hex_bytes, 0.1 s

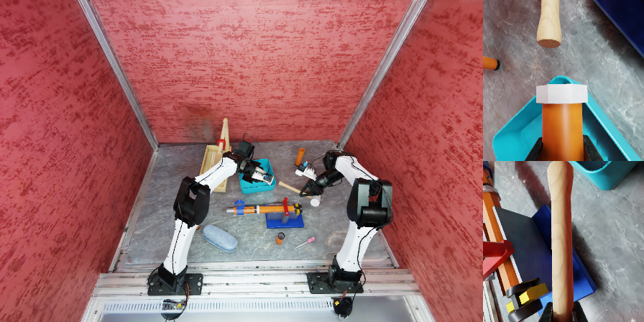R 278 782 456, -65 75 -12, 43 50 75, 15. L 97 781 544, 65 76 11, -42 48 -77, 28. Camera 888, 0 77 64, 100 0 0

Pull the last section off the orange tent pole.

800800800800800800FFF8008038197F67FE804FFF
